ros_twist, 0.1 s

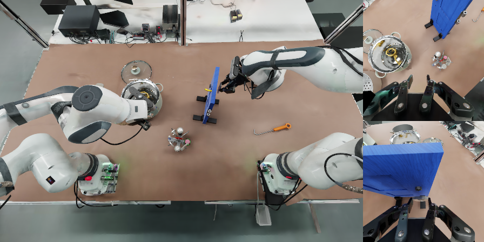R 438 -216 193, 12 54 -84, 98 -21 0, 44. L 185 200 290, 19 -16 -97, -66 -75 -1, 43. Camera -51 22 935, 35 1 -94, 0 -100 -1

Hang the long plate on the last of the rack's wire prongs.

right_twist: {linear: {x: -0.004, y: -0.026, z: 0.006}, angular: {x: 0.00, y: 0.00, z: 0.00}}
right_gripper: {position: 0.004}
left_twist: {linear: {x: 0.000, y: 0.000, z: 0.000}, angular: {x: 0.00, y: 0.00, z: 0.00}}
left_gripper: {position: 0.044}
